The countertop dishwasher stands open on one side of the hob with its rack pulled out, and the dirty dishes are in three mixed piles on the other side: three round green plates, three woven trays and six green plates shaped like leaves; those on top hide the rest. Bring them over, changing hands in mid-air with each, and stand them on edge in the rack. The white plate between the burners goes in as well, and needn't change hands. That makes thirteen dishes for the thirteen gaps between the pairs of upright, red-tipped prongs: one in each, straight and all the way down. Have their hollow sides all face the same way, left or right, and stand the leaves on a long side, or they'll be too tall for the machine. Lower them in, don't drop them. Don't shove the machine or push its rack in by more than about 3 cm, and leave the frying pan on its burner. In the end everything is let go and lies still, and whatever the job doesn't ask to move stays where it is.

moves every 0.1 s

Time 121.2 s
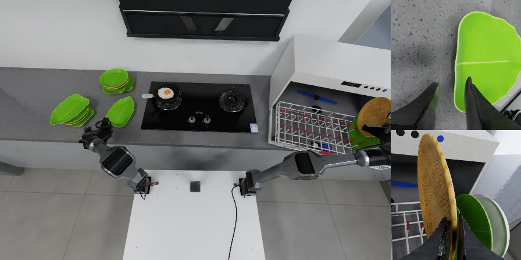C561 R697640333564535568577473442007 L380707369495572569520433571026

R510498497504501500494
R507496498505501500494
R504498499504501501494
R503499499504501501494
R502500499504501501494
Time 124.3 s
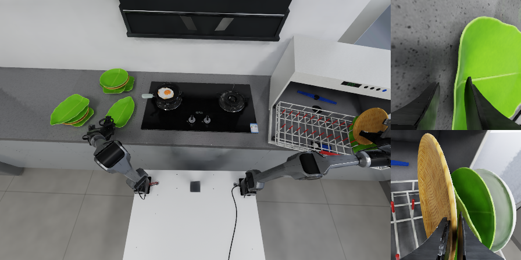C561 R704655332564546562576475441007 L378715378494572570517432571026

R506531506495499507494 L499500512501502502500
R506532506495499507494 L500497508501502502500
R507532506495500507494 L501496505
R507531505495500508494 L501496504
R504521504497500506494 L501496504500502502474
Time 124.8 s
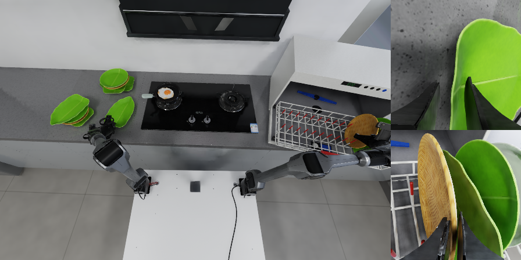C561 R707668334559554560579479442007 L377715379493571570517432571019

R501510503498499503494 L501496504500502502474
R498502503 L501495504501502502488
R498502502 L502498502500502502494
R498502502 L502498502500502502494
R498502502 L502498502500502501494
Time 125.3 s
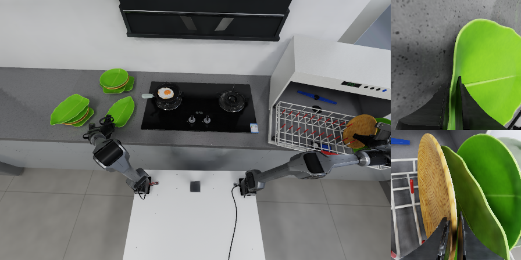C561 R707669334558555560579480442007 L377715380493571571518431570007

R498502502 L502492502
R498502502 L502486502
R498502502 L505477497503502501494
R499502502 L509469491508502500494
R499502501 L514460486512502499494
L516458483514502498495
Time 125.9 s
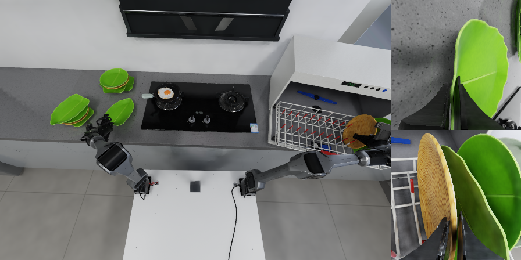C561 R707668334558556560579479443007 L378706377494565575516426565005

R499502500 L516464486512503498500
R499502500 L515466489512503498500
L514469491511503498500
R499502500 L513471493510503498496
L513474495509503498496
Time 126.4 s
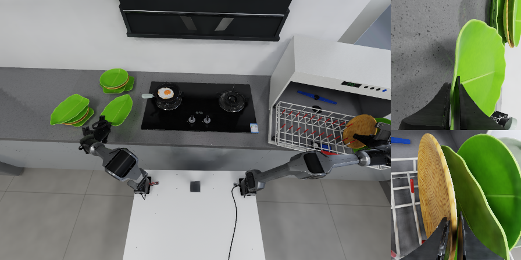C561 R707669334558556560579479443007 L381696372495556583515418556004

L512478496508503498496
L511481497507502498496
L509485500506502499496
L508489502505502499496
L505493502503502499496
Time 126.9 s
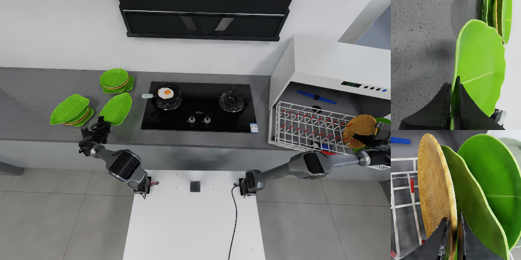C561 R707669334558556560579479443007 L382693370496552585514416552004

L504496501502502499496
L502498501501501499496
L501500501500501499496
L501501501
hold
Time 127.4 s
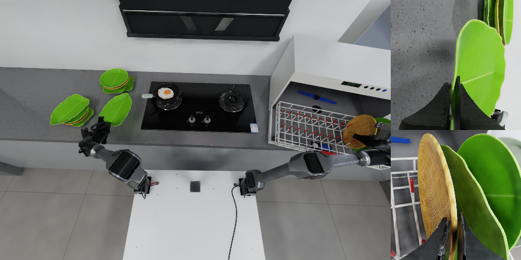C561 R707669334558556560579479443007 L382694370495553585515417553004

L502499502
L502498502
L502498502
L502498502
L502498502
L502498502
L502498502
L503498502
L503497502
L503497502
L503497502
L502497502
R500501500500500500524 L503484508504504504496
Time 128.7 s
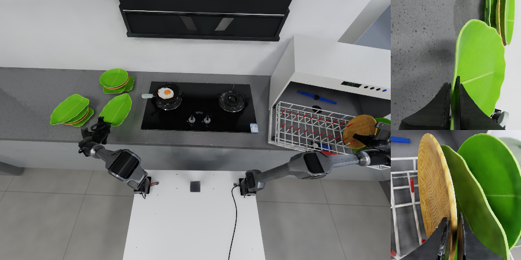C561 R707669334558556560579479443010 L382694370496553585515417553004

R500501500500500500524 L503470514507506510496
R502499499500501500518 L505459519509508515496
R505494498 L508453521511509517496
R500488492 L512451520512510518496
R494482487 L514450520512510518496
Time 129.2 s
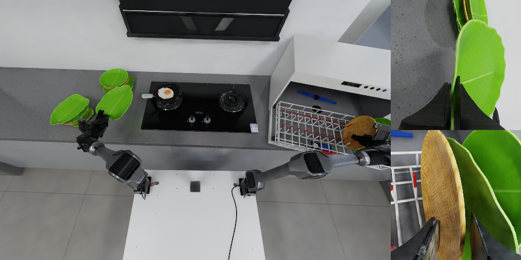C561 R706671334555558559581480444030 L383682376496543590534416542004

R487476482 L518450520512511518496
R483470476502501497500 L521450519512511518496
R478466483502499496510 L525451518512512519496
R474464492502497495510 L527452517512513519496
R471465505502495494506 L531454517512513519496
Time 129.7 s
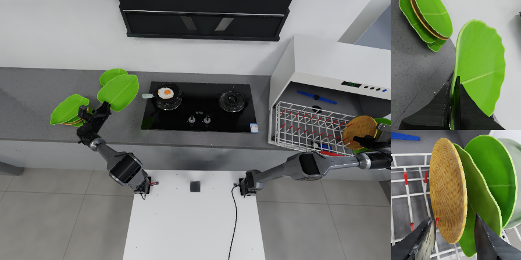C561 R697661329556557560581478446039 L390667384503531595558422524004

R470467513502493494500 L533455516512514519496
R471471520502492494500 L536457515512514520496
R471475525502491494500 L537458514512514520496
R471478528503490495500 L540461513512515519496
R472480529503490495500 L541463512512515519496
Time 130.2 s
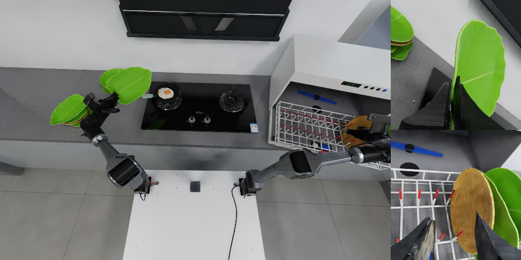C561 R685651337552554566585473456040 L404655390517522596578438501004

R472482529503489496500 L543467511513515519496
R472483530503489496500 L544469510513516519496
R471485530503489497500 L545472509512516518496
R471487530503489497500 L545474508512516518496
R471489530504489497500 L546479507512516517496
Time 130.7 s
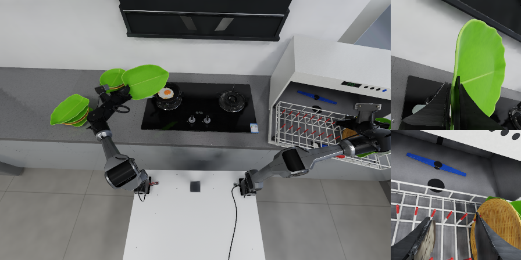C561 R672646349543552574590469470040 L422648394534516592589462474004

R471490530504488498500 L545483507512516516496
R471492530504488498500 L546486506512516516496
R471493530503488499500 L546487505512516515496
R470494529503488499500 L546488504512516515496
R470495529504488500500 L546489502512516514496
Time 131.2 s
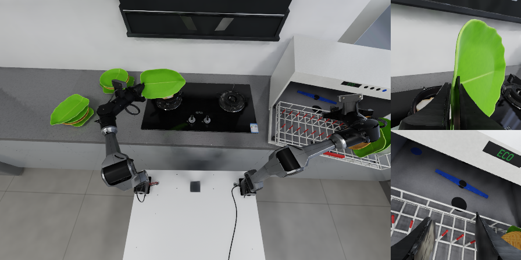C561 R657644361531550581593466486040 L440647396552515584585487449004

R469496528504488500500 L547490500513516514497
R469496528504488500500 L548490499514516514496
R468497527504488501500 L548490497514516513496
R468497527503487501500 L547490496515516512496
R467498526503487502500 L546489494516516512496
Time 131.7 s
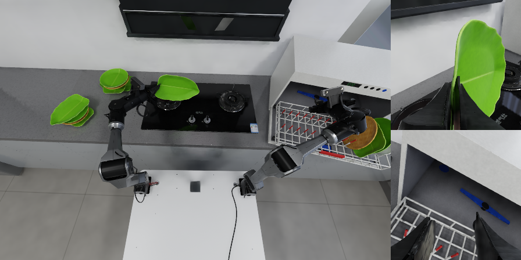C561 R642643372516548586593464503040 L459648395568515571570514430004

R467499526503487502500 L546489492516516511496
R466500524504487502500 L547488490517516511496
R465501524504487502500 L547487488518515510496
R465501523503487503500 L532486491513510505496
R465500523503487503500 L517486494508505501496
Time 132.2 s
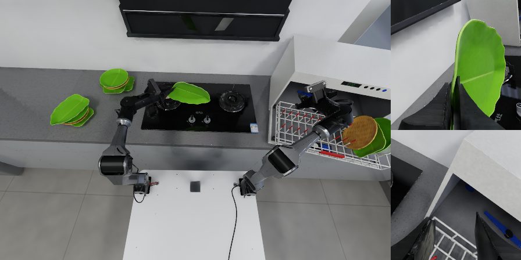C561 R626643380499547588591464520040 L476649392580515559550538422004

R464501521503487503500 L506486497504501498496
R463502520503487503500 L503486498502500497496
R462502519503487504500 L502486498502500497496
R462502519503487504500 L502486498502500497496
R462502518503487504500 L502487498502500497497
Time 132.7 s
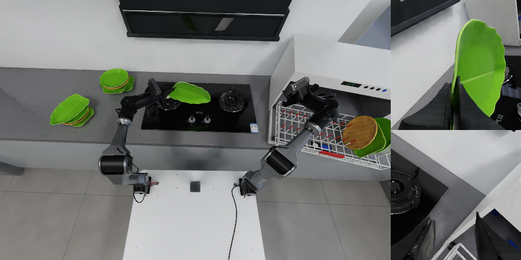C561 R608644387482546587586464537040 L476648392580515558549539422004

R462502517503487504500 L502487497502500497496
R462502515503487505500 L502487497502500497497
R462502514502487505500 L502487497502500497497
R461502513502487505500 L502487497502500497496
R460503512502487505500 L502487497502500497496
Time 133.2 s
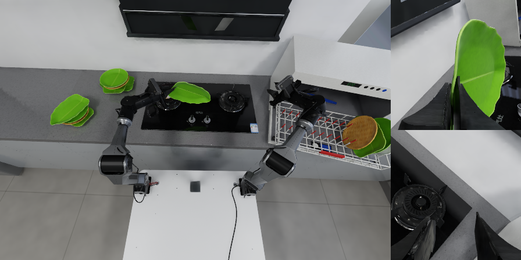C561 R591645391465545582578465552040 L476648392580515558550539422004

R459503511502487505500 L502488497502500497496
R459503510502487506500 L502491497
R460502509502487506500 L501494497
R460502508502488506500 L501495497
R460502507502488506500 L501495497
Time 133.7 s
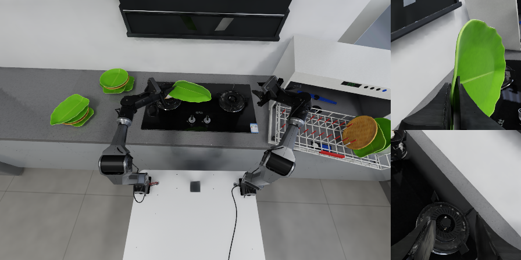C561 R572647392448543574567466567040 L476646392580513559551538423004

R459503506501488506500 L501495497
R459503504501488506500 L501496497
R459503503501488506500 L501496497
R459503502501488506500 L501496497
R459502501500488506500 L501496497
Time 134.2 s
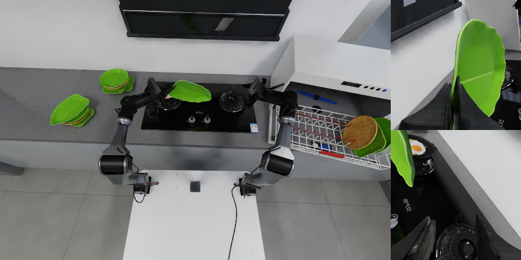C561 R554649390435542563554467578040 L476646392580513559551538423004

R458502500500488506500 L501496497
R458503500500489506500 L501496498
R472503503499493506500 L501497498
R475503503499494506500 L500498499
R476503503499494506500
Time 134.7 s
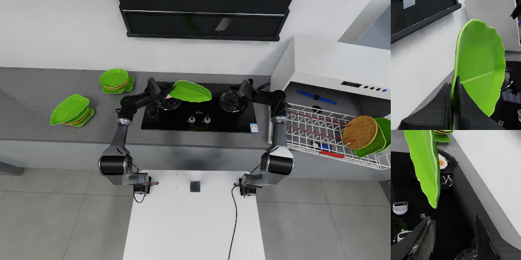C561 R540650387426540554543467584040 L477646391580512558550538423004

R475503504499494506500
R482502505499496505500
R486503507498498505500
R487504508498498505500
R487504509498498505500
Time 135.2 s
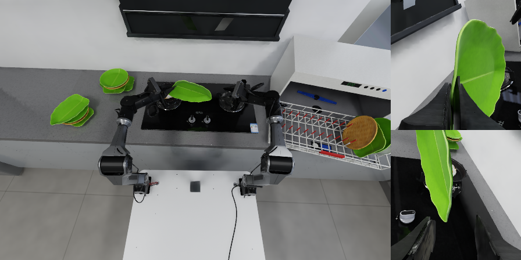C561 R533651386422538550538466586040 L477645391580512558550539423004

R487504509498498505500
R489504510497499505500
R490505510497499505500
R490505509497499504500
R490504509497499504500
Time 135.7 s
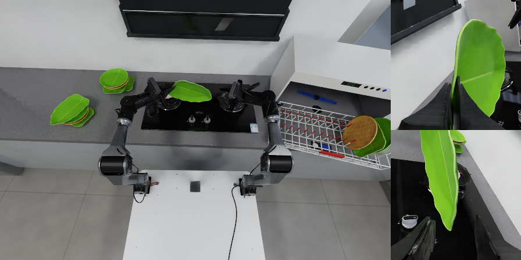C561 R529652386421538548536466587040 L477645391580512558550539423004

R493503509497500504500
R496503510497500504500
R498503510497501504500
R498503509497501504500
R498502509497501504500
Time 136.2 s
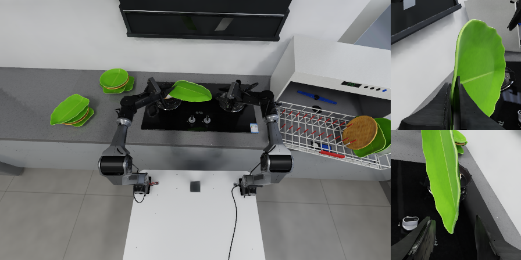C561 R527652386421538547536466587040 L477645391580512558550539423004

R498502509497501504500
R499502509497501504500
R499502509497500504500
R499502508497500504500
R498502508497500504500
R498502508497500504500
R498502508497500504500
R498502508497500504500
R498502508497500504500
R499502508497500504500
R499501506498500503500
R499498503
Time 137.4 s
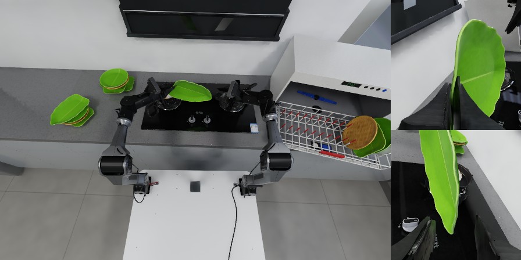C561 R527653388420538546536469588040 L477645391580512559551539423004

R499497502
R499497502
R499497502
R499497502
R499497502
R499497501
R500498501
hold
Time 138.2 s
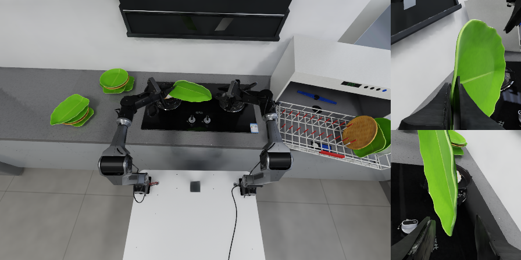C561 R527653388419537547537469588040 L477645391580512559551539423004

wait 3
R490500504502499502500
R482502507503498503500
R479502509504498503500
R482504509503499502500
R485504508
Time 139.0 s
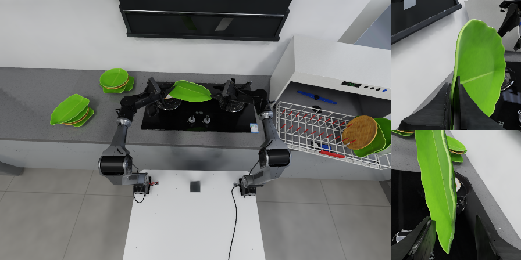C561 R521654391417532546536468588040 L477645391580512559551539423004

R491503504
R492502503
R493501503
R492501503
R492501503
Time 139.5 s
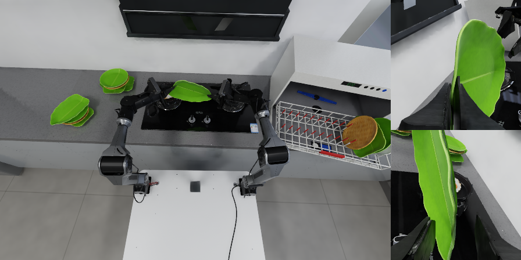C561 R518656393417533546536469588040 L477645391580512559551539423004

R492500503
R492499503
R494498502
R497498501
R499497500
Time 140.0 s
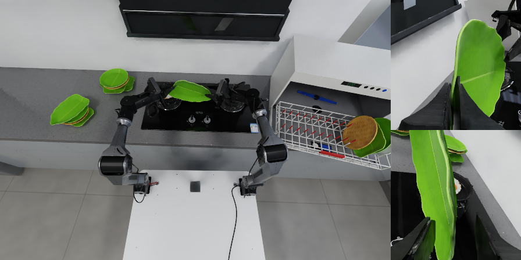C561 R515657395417533546536469588040 L477645391580512559551539423004

R499497499502500499460
R500496498502500499460
R500496498502500499475
R500497498502500500495
R500497498
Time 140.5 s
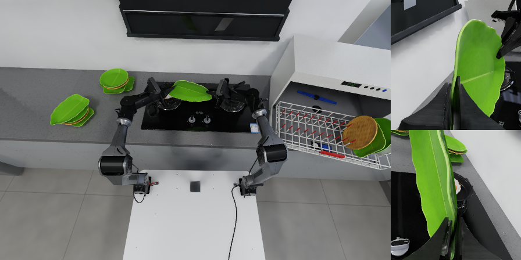C561 R515656395417532546536468588004 L477645391580512559551539423004

R500497498
R500497498
R499497497
R500498498
R500498498
R500497498
R500498498
R500498498
R500498498
R500497498
R500498498
R500498498
R500498498
R500498498
R500498498
R500498498 L500501500499500500533
R500498498 L500500500500500500533
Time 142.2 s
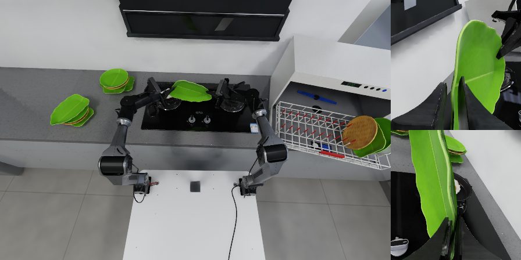C561 R515657395417532546536468587004 L477645391580512559551539423022

R500498499 L500500500500500500523
R501497499
R501498499
R501498500
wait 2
L493500494
L486499489
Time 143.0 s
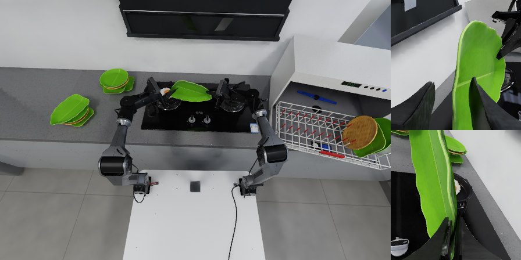C561 R515656394417532546536467587004 L476644391580511559551539423035

R514498500500503498497 L478499482
R529498501500507496497 L474502480
R540497500500509494497 L469504487493496497490
R545499499499510493497 L465506496489493495490
R545501498498510493498 L464508508484489491495
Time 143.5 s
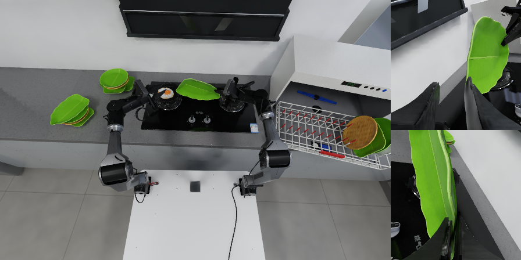C561 R527653394424535555542463583004 L464641385577510562556535425026

R544502497498510494498 L464509516482487489500
R545502497498510494497 L466509521482486488500
R545501497499511493497 L465508525482485488500
R537502497498509494497 L463510528482484487500
R528504498498508496497 L461513531482483486500
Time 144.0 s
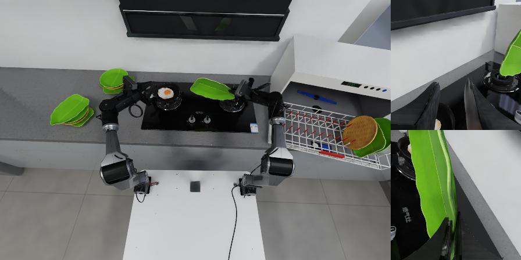C561 R544651392435541564549458576004 L452641391568514572572508431026

R513502500498504499497 L461514531483483486500
R503499502499501502497 L460514530483483486500
R500500503 L460515529484483486500
R501501503 L459515528484483486500
R502501504 L459516527485483486500
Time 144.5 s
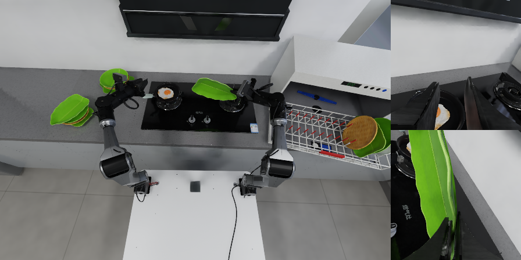C561 R545651391435541565550459576004 L439644400555518581583480448026

R502502505 L458516526485483486500
R502502505 L458517525486482486500
R503502505 L457517524486482486500
R502502504 L457517523487482486500
R502502504 L456518522488482486500
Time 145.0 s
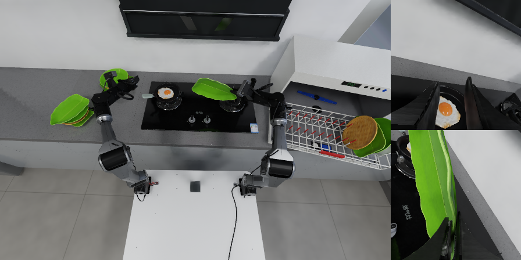C561 R545651391435541565550459576004 L426649409543524587584454472026

R503502505 L456518521488482486500
R503502505 L456518519489481486500
R503502504 L455518518489481486500
R502502504 L455519517490481487500
R503502505 L454519516490481487500
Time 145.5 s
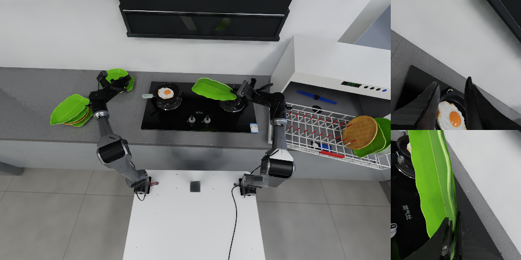C561 R545651391435541565550459576004 L412655416530531590574433499026

R503502505 L454519515491481487500
R503502505 L454519513491480487500
R503502505 L456518511492481489500
R503502505 L465512508495485493500
R502502504 L469510506496487496500
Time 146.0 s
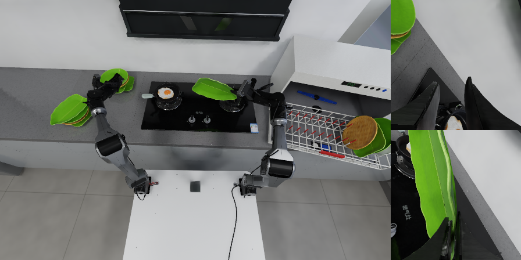C561 R545651391436541565550459576004 L400663421519538590556420522026

R501502504 L471507505497488497500
R501501503 L472507504497488498500
R501501503 L473506503498489499500
R501501502 L476504502499491500500
R501501502 L482502501499494502500
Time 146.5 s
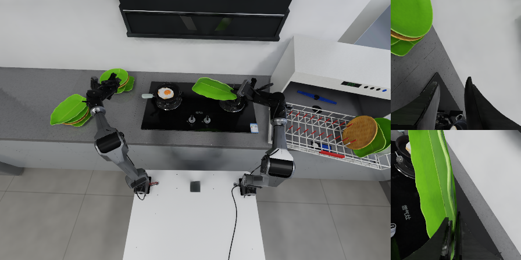C561 R545651391436541565550459576004 L395667423515541590546417531026

R501502502 L488502500499496504500
R501502502 L493502499499497505500
R501501502 L496503498499498505500
R501502502 L497504498499499504500
R501502502 L495504498499499504500
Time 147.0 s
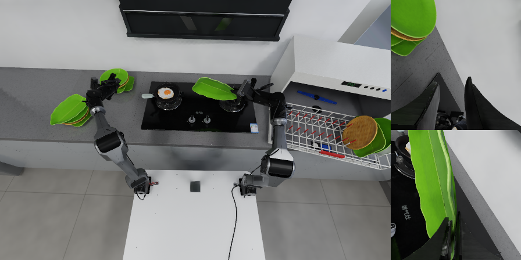C561 R545651391436540565551459576004 L394668423515542589545417532026

R500502502 L495503498499499505500
R501502502 L495502498499498505500
R501502502 L495502498499498505500
R500502502 L494502498500498505500
R500502502 L494502498500498505500
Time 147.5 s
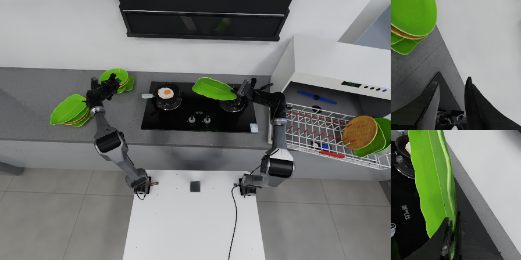C561 R545651391436540565551459576004 L394669423515543589545417532026

R500502502 L494501498500498505500
R500502502 L494500499500498505500
R501502502 L494500499500498505500
R500501502 L494500499500498505500
L494500499500498505500
L494500499500498505500
L494500499500498505500
L495499499500499504500
